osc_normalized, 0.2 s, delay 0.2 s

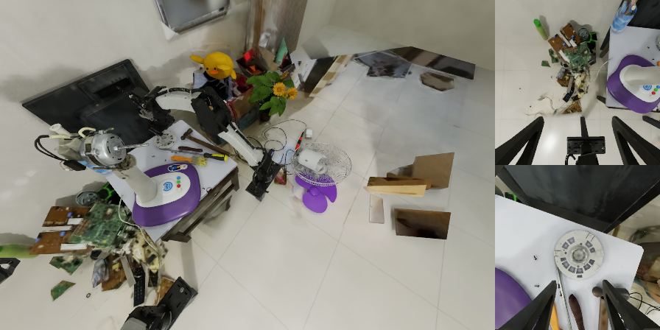R 547 -191 98, 41 9 -91, 22 -98 0, 65. L 273 350 317, 49 -1 -87, -2 -100 0, 94. Camera -120 0 700, 29 -40 -87, -81 -58 0

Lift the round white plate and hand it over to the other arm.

[0.044, 0.013, -0.117, 0.000, 0.003, 0.000, -0.37, 0.000, 0.000, 0.000, 0.000, 0.000, 0.000, -1.00]
